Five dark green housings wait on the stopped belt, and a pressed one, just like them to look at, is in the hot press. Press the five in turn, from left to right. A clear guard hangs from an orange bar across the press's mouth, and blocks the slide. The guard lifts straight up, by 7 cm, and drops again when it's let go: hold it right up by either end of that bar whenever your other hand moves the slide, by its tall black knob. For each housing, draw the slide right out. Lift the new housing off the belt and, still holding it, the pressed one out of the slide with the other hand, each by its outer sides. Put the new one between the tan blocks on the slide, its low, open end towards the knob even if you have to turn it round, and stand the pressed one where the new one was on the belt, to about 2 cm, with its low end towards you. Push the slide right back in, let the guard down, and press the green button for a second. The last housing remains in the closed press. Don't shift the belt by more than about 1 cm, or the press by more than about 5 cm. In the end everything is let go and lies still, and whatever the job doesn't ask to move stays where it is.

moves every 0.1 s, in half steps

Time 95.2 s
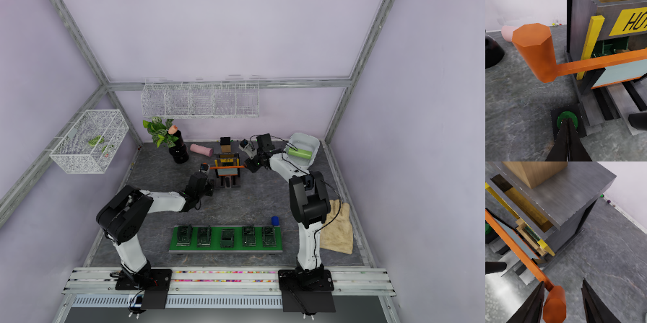C551 R504695408451573548566495575041 L456712391515557581598500482000

R507512476486500497500 L501518493
R507512476486500497500 L500520492496504501500
R505510477486500497500 L498522490494504503500
R505510480489500497500 L498520490494504503500
R500496497 L498520490494504503500
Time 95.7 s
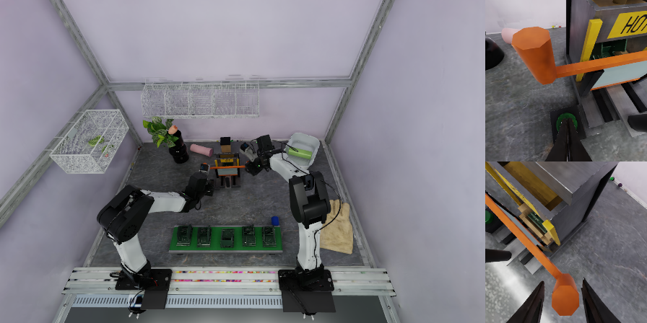C551 R505698403453578541566501575041 L457712391515556581598500482000

R496486510506500503500 L498518490494504503500
R496484513509500503500 L498518490494504503500
R494484514509500503500 L498516490494502503500
R494484514509500503500 L498516490493502501500
R496486513507500504500 L497516492492502503500
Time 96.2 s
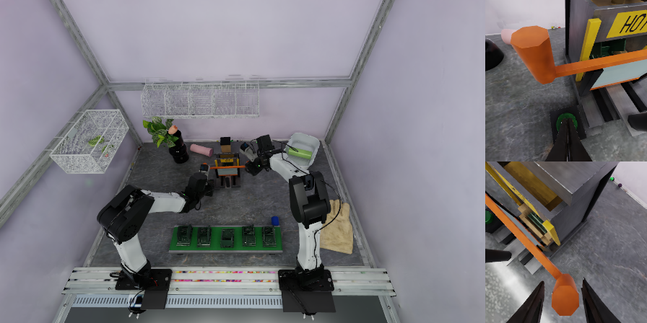C551 R505698404453578542566500575041 L457712391516556582598500481000

R496488510506500503500 L497516492493502501500
R497490506 L497516492493502501500
R497492503 L498516490492502503500
R499494501 L498516490493502504500
R500494500 L498516490493500504500
R500496500 L497516492493500504500
R500496500 L497516492493500504500
R500496500 L498516490493500504500
R500496500 L497516492494500503500
R499496499 L497516492494500503500
R499496499 L497516492493500504500
R499496499 L497516492493500504500
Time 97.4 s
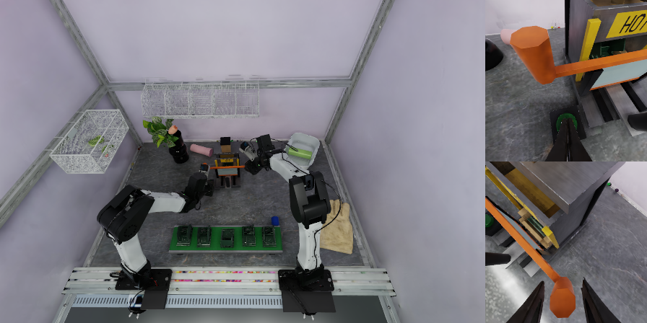C551 R504697405452577543566499575041 L457712391516556582598500480000

L497516492493500504500
L497516492493500504500
L497516492493500504500
L497516492493500504500
L497516492493500504500
L488506475486500509500
L480494461479500513500
L470450451478490514500
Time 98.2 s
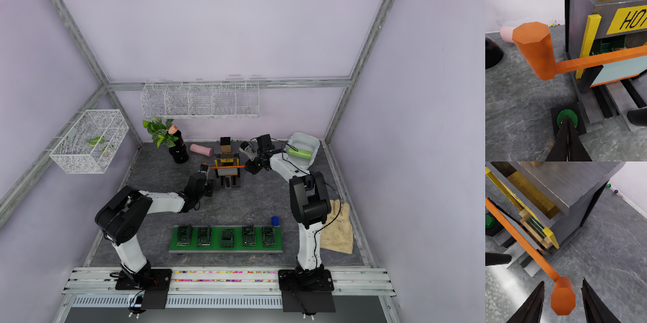C551 R504696405452576543566499575041 L455711389515559579598501480000

L464408448480482517500
L498386459487472513540
L539360480503462503540
R500500500500500500460 L583372489510458496540
R500500500500500500460 L597402486507454493522
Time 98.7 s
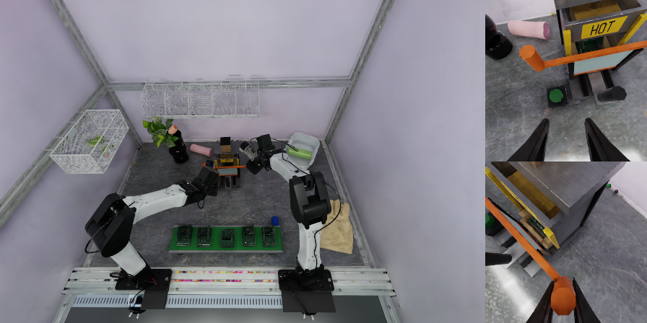C551 R504696405452576543566499575019 L464698380503571570599508488052

R501502499499500499482 L599452491506458489514
R501504496497500497482 L599478496507462484500
R504490490494500497482 L567488518514470483500
R505476483490500496490 L548486542520478480500
R505446483490500496490 L523482562524482481500
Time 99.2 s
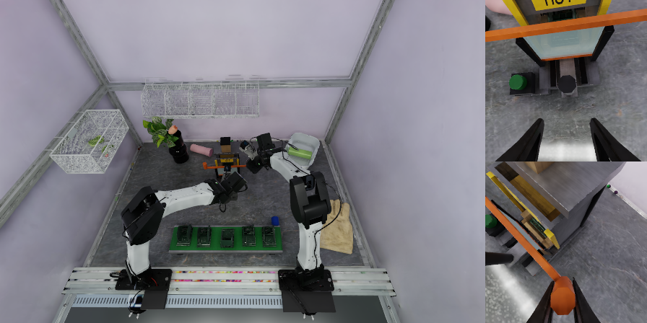C551 R504694405452577543566500575018 L480707376495577564600509497060

R505422483490500496490 L515476579527484481500
R503410489496500499490 L512468582527484481480
R501402496501502501490 L512460579527486484480
R500424500 L520446565527490484489
R500442503504502504490 L526436553528494483500
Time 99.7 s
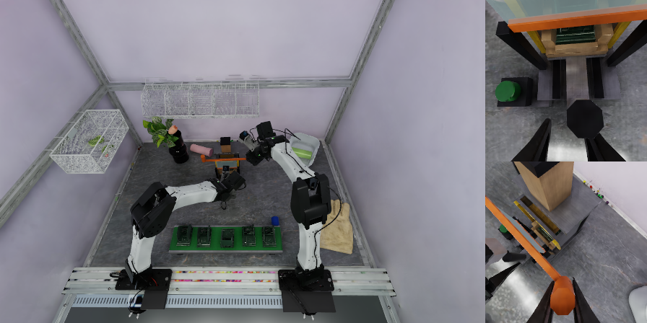C551 R504681405453578541566499575018 L477715382491577563599510503041

R499462504504502504490 L526430545528494483500
R499474504 L524430544527494484500
R499478504 L523432542525494486500
R499478504 L522432541525494486500
R499478504 L519436538522494486500
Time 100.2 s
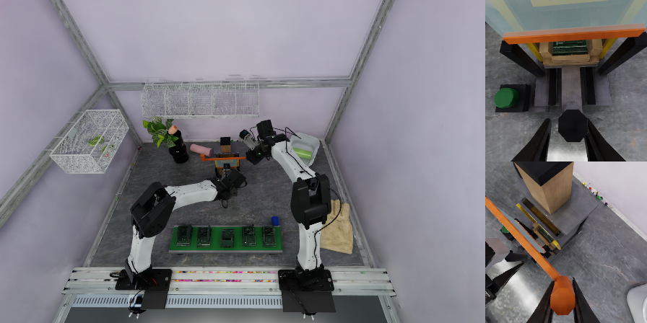C551 R504680405453578542566499575018 L479712385493575566600506504041

R499478504 L512450528518496490500
R499478504 L504464516513496493500
R497480503 L501474507507498496500
R497484503 L500478503
R497488503 L501482501
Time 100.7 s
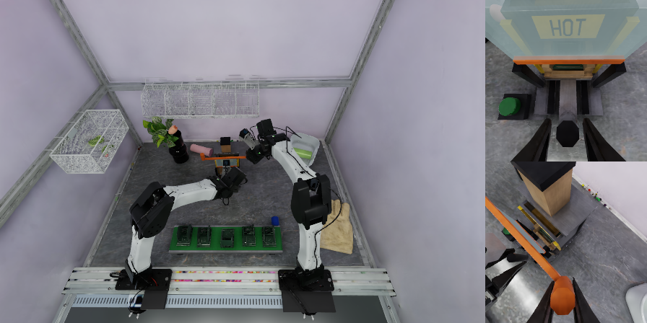C551 R504678405453578542566499575018 L480707388494570571600503506041

R497490503 L501488499
R497490503 L501496499
R497490503 L500504497
R497490503 L500506497
R497490503 L500506497
R497490503 L500506497
R497490503 L500506497
R497490503 L499506499
R499492504 L499504499
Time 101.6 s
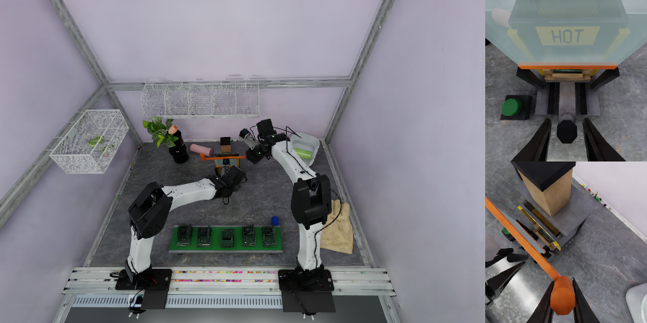C551 R504678405453578542566499575018 L480706388494570571600502506041

R497490503 L500504497
R497492503 L500504497
R497492503
R500492503
R500492503
R497492503
R497492503 L501504499500500500460
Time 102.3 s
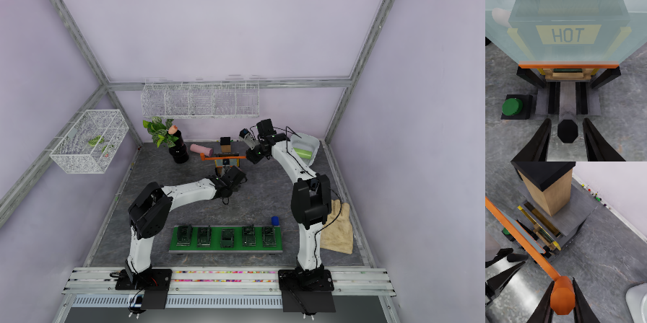C551 R504678405453578542566499575018 L480706388494570571600502506041

R497492503 L500502500500500500460
R499492501 L500504500500500500481
R497492503 L500502500500500500481
R497492503 L500502500500500500481
R497492503 L494502494501498501490
R499492501 L491502489501496501490
R499492501 L490502448503494503490
R499492501 L485502407501492504490
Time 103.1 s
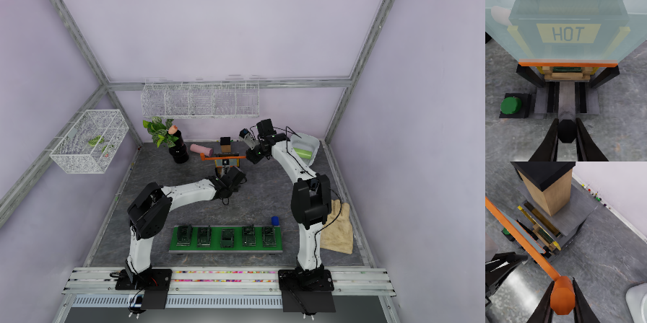C551 R504678405453578542566499575018 L481706387495570571600501506020

R499492501 L484504359500492506490
R499494501 L487504336499492507490
R497492503 L491504340499494507490
R499494501 L497502352500496506490
R499494501 L499502387
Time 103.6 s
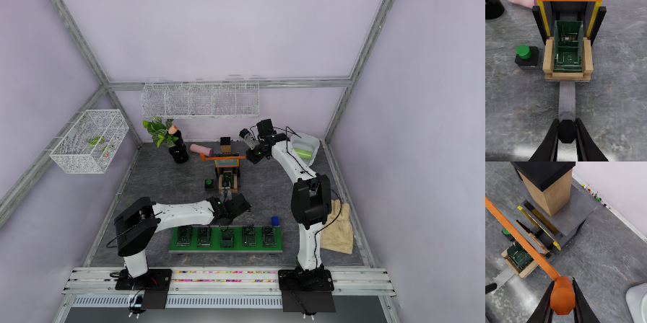C551 R504678405453578542566499575018 L482706357494570571600501507020

R499494501 L501500414
R497494500 L501500442503500503490
R499494501 L502498458
R499494501 L500498472
R499494501 L501498476
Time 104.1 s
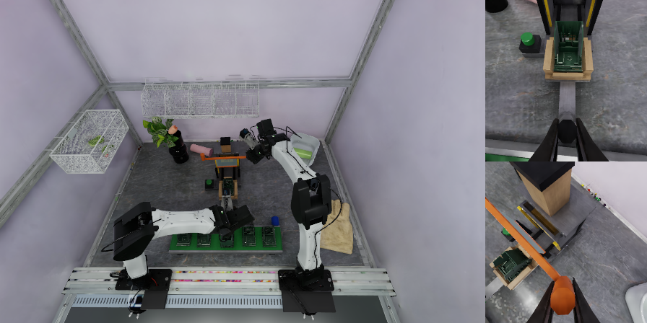C551 R505678405453578542566499575018 L482706350493570571600501508020

R496492504504500501490 L501498476501504501531
R494492509506500503490 L501498476501504501531
R494510514510500504490 L501498484501504501525
R493528521513500504490 L490500502
R495566517510500504490 L476488504500498508500
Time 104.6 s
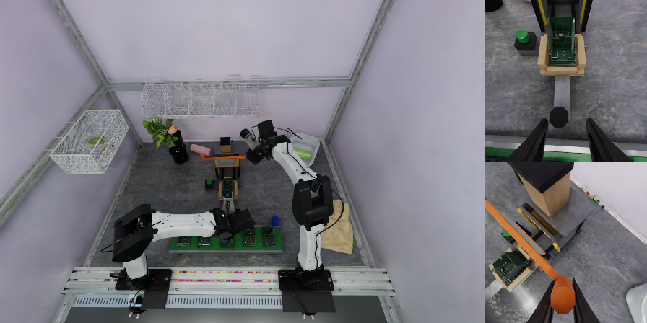C551 R505678405452575545567499574018 L484706347496570571600501505049

R497606514506498500490 L465476502497496514500
R499628507499498496490 L475444497497500511500
R503652500489498489490 L491412494499502504500
R504640499486498486490 L515408490497518494500
R504624499484498485490 L528424486496534490500
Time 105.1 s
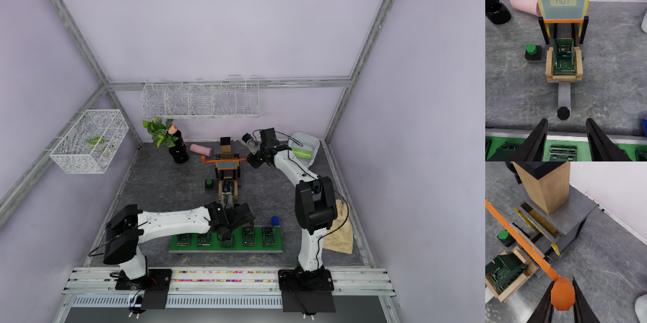C551 R505683405448570549567498574018 L484693347498570571600500502049

R504612499484498485525 L524460470486562497500
R503610497484498485525 L524484459480584503500
R504614496483496483520 L518502445476610510500
R518638476470496473500 L519500440476628510500
R524648467464498471500 L516500435476644513500
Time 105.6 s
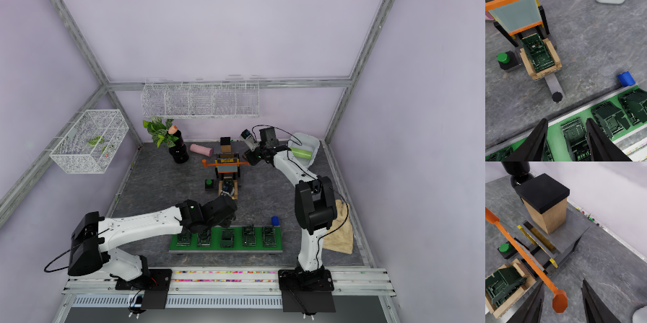C551 R502678409444562555567496574042 L483689340526578557592499460049

R525646469464498471500 L515498428477658512500
R522630469466500475500 L506502425480666517500
R518594473473500482500 L494508424482670521500
R513552479483500489500 L492502428487674521500
R507520487490500496500 L492504434490674521500
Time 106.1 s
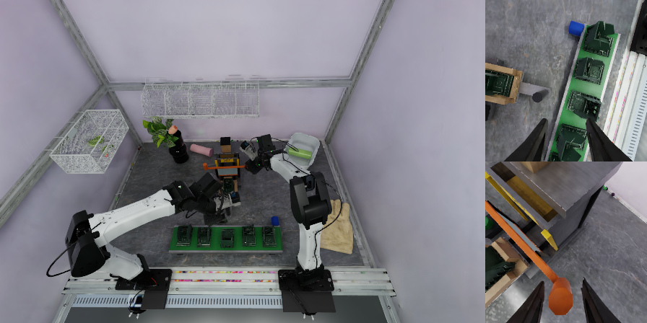C551 R505696405452575545567498575042 L480687332545588512527499404049

R501506493 L489514436496672524500
R500504497 L485516441499670524500
L487518445502662518519
L488520446503656517519
L491524446504642513510
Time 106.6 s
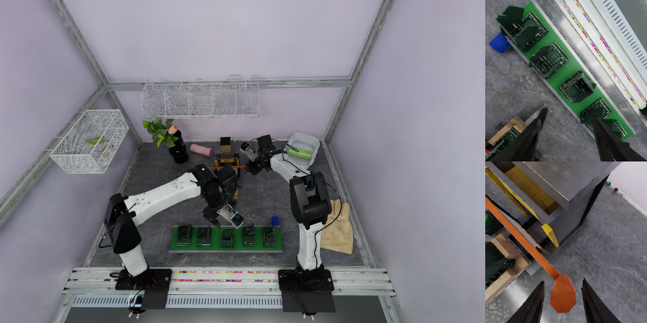C551 R505697404453577543566499575042 L479688329524595480436500423067

L491528452506630511500
R499496501 L491528460504608507500
R497496503 L493528468501590507500
R497494503 L497526475499564504500
R499496501 L498526479496544504500
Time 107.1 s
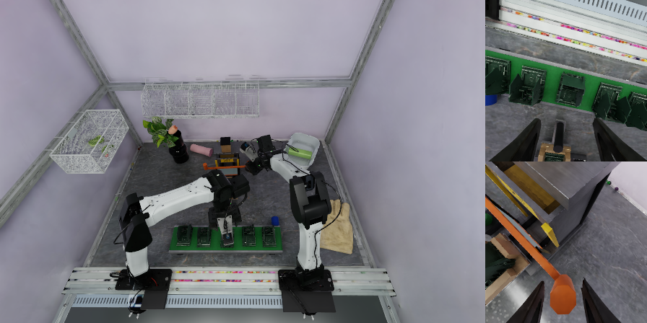C551 R505697404453577543566499575042 L480692324506597479403501477068

R499496501 L496522482493526504500
R499496501 L494522483490516504500
R499496501 L494520486489510506500
R500496503 L496520484489506506500
R500496503 L494520483489504506500
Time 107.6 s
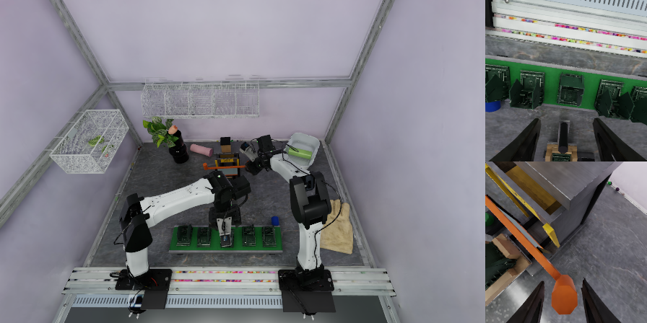C551 R505697404452577543566499575042 L480692324505598480401502487068

R500496503 L494520483487504507500
R499496501 L496518484489504506500
R499496501 L497512486490502504500
R499496501 L497502489493500501500
R500496503 L497498489
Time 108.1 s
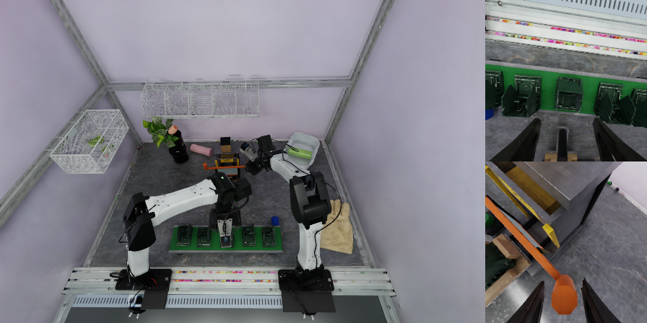C551 R505697404452576543566500575042 L480695323502597476401499488068

R500496503 L499498493
R500496503 L499498496
R500496503
hold
hold
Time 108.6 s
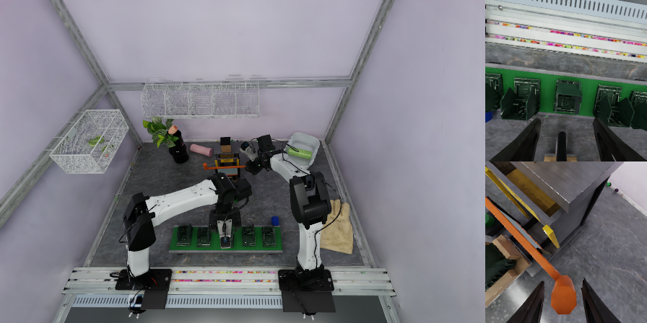C551 R505697404452576543566499575042 L480695322501597474401498489068

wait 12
L500506503
L503514503503500497500
L501530501
L503540503
L506546506503500494500
L511550508504500493500
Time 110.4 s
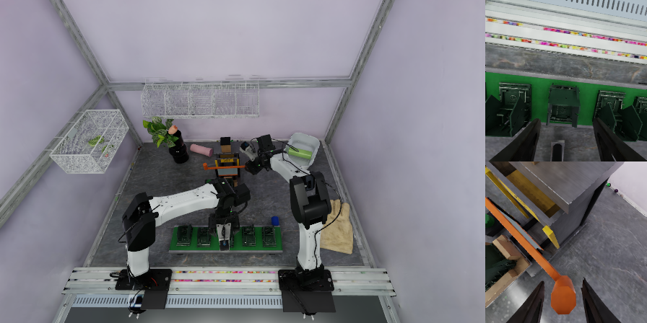C551 R505697405452576543566499575042 L478701321499596473401496488068

L511546508504500493500
L511542508503500494500
L511528508503500494500
L511520508
L509514506
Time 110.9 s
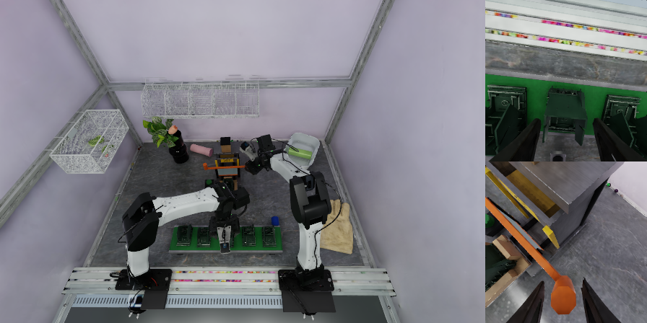C551 R505697405452576543566499575042 L478708321501597474401498488068

L507512504
L504510504
L504508504
L503508503
L503508503
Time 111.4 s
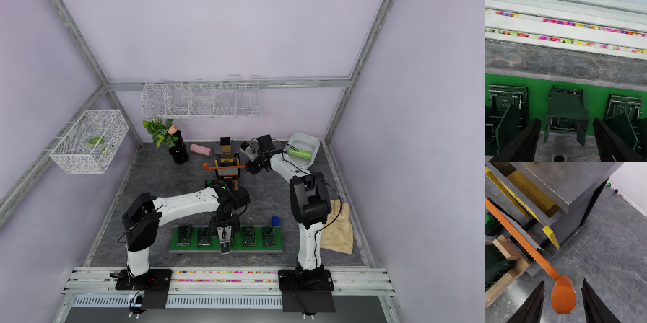C551 R505697405452576543566499575042 L478708321502597475401499488068

L503508503
L501508501
L500506500
L499506499
L499506499
L500506500
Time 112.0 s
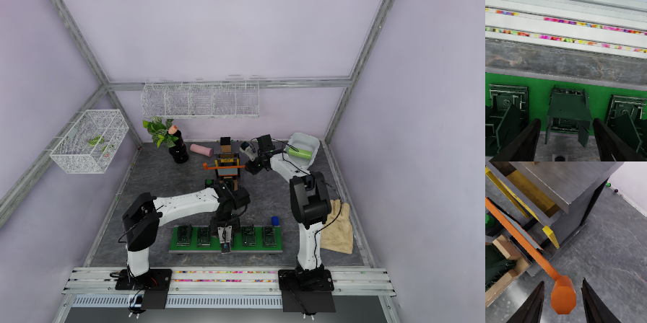C551 R505697405452576543566499575042 L479708321502597475401499488068

L500504500
hold
hold
hold
hold
L501498499500500500460
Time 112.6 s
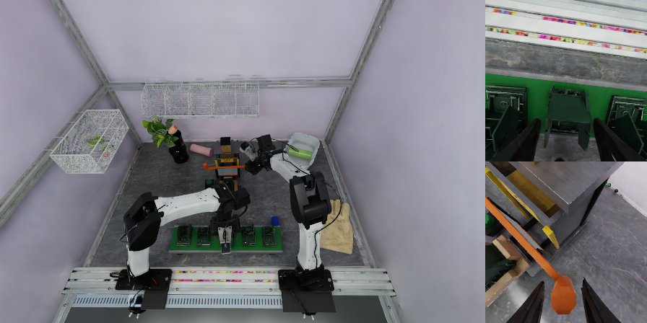C551 R505697405452576543566499575042 L479709321502597475401499488059

L501498499500500500460
L500498500500500500460
L500498503500500500460
L500498500500500500460
L500498500500500500460
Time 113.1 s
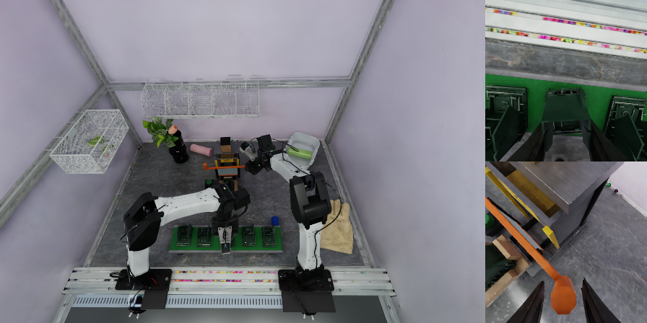C551 R505697405452576543566499575042 L479709321502597474401499488047

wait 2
L497484497499500501490
L494470497
L496442499
L496422496
L493406496500500503490
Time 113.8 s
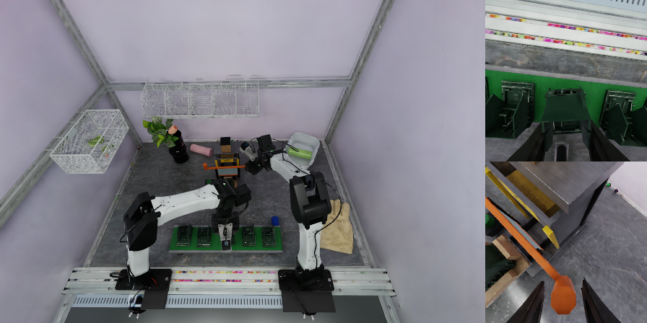C551 R505697405452576543566499575042 L480702322502597474401499488047

L489402492499498504490
R500502497 L482418499499486501490
R500502494499498499500 L477438506500474500490
R507490484496498499500 L465464513500454500490
R514478474491498497500 L458468526501438496490
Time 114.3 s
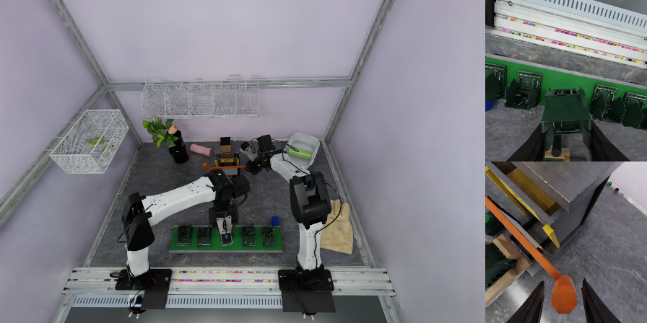C551 R505697404452576543566500575042 L479691323503597475402498480047

R522450469493500499500 L444474537501420496490
R529420467 L440480544503410494490
R537400480504516496530 L437484553506398494490
R538390495511532491530 L434486556506390494490
R508424483507556487516 L431486561507382493490
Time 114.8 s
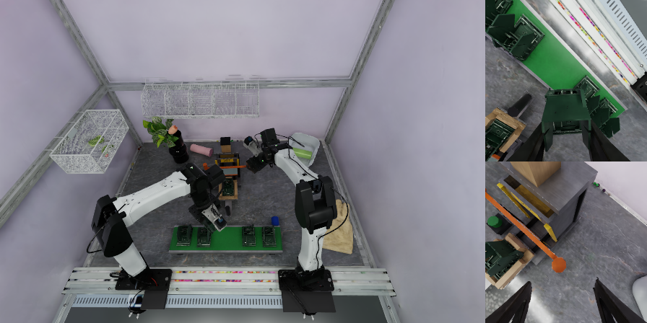C551 R510685402458578546573498569071 L463689331515597481433496426046

R483464466497574486500 L427488566508376494490
R440504438487584487500 L423488570507374496490
R426528422481592487500 L420490573508372497490
R422536426482592493500 L419490574510374498490
R420540439483590495500 L416492572511376500490
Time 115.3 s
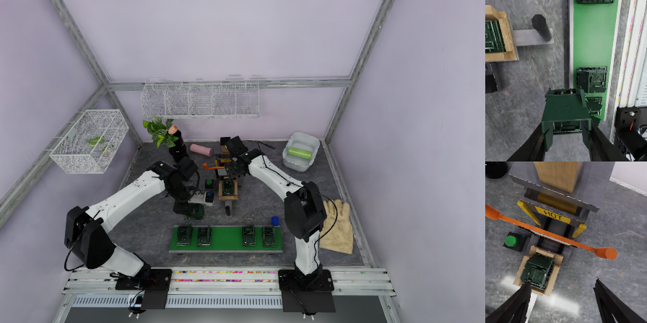C551 R489684389483584552593497536072 L447689340522597496505495400046

R435546458487574499500 L420490570511382500490
R446544469492560500500 L423490567513388501490
R483530480496542499500 L431492561513400501490
R506514494500528497500 L434492556513408501490
R521506501501520496500 L445490547513426501490
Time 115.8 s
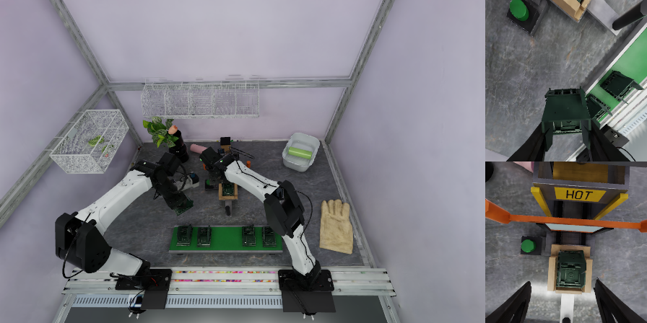C551 R477691383494586550599500512072 L434689349517598509564496423046

R521504504501514496500 L452488543514438500490
R520504503500510494500 L468488533514458500490
R517504503501508493500 L476488527514472500490
R517502503501506493500 L485488521513484501490
R517502503501506493500 L487488519513488501490
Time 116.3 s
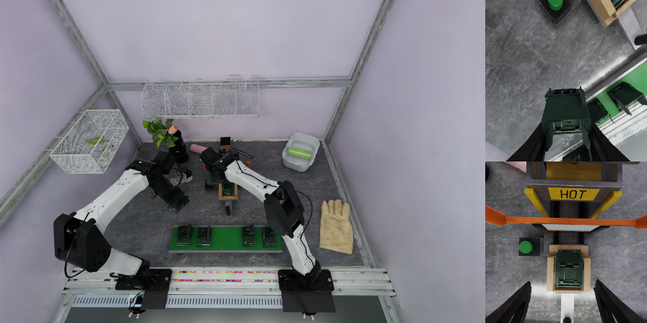C551 R478691383496586550600500509072 L431689352515598512578496438046

R514504503501504493500 L489490517514492503490
R511502503 L489488517514494503490
R506504503 L489488517514494503490
R503504503 L492490514513496501490
L494494511508496500490
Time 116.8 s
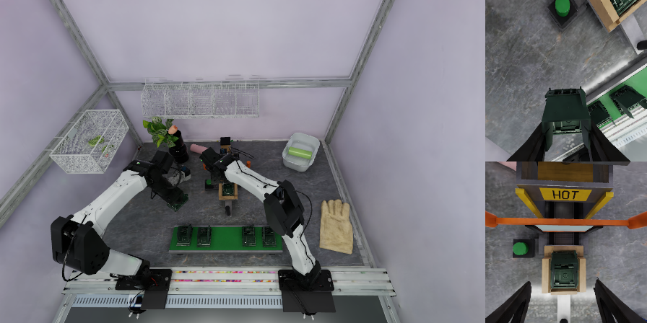C551 R479691384499586551600497507072 L430688354514598517580499440046

L497498506
L499502504
hold
hold
hold
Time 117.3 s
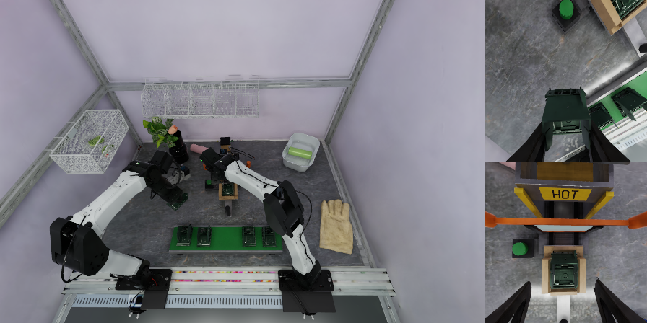C551 R479691384499586551600497507072 L429688354514597518580500440046

hold
R499506501500500503500
R497512503
R499528504501498504500
R499544504
R501558499
R497556500
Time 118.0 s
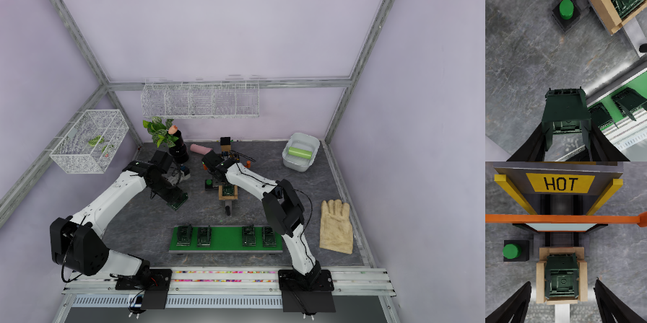C551 R480697384499586551600497506072 L429688354514597518580500440046

R493552499
R493548499500496503500
R493536499
R494526497
R497520494
